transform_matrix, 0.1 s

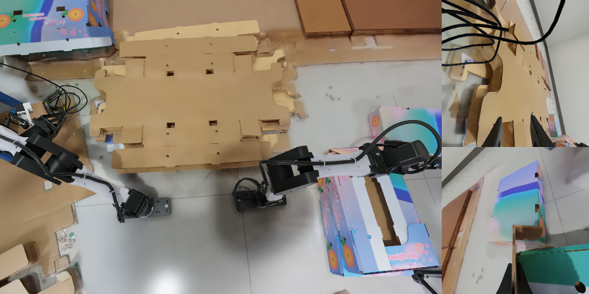R 75 -672 267, 30 -82 -48, -85 1 -53, 3. L 324 485 196, 78 -55 -28, -1 -47 88, 28. Camera -151 -29 1017, 36 -6 -93, -8 -100 3
right matrix: -0.444 -0.846 0.296 0.075 -0.568 0.010 -0.823 -0.672 0.693 -0.533 -0.485 0.267; gripper: 0.003
left matrix: 0.620 -0.008 0.785 0.324 0.691 -0.469 -0.551 0.485 0.373 0.883 -0.285 0.196; gripper: 0.028

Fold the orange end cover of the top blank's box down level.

right matrix: -0.481 -0.798 0.364 0.077 -0.590 -0.013 -0.807 -0.666 0.649 -0.603 -0.464 0.264; gripper: 0.000
left matrix: 0.621 -0.008 0.784 0.324 0.690 -0.469 -0.551 0.485 0.372 0.883 -0.286 0.196; gripper: 0.029
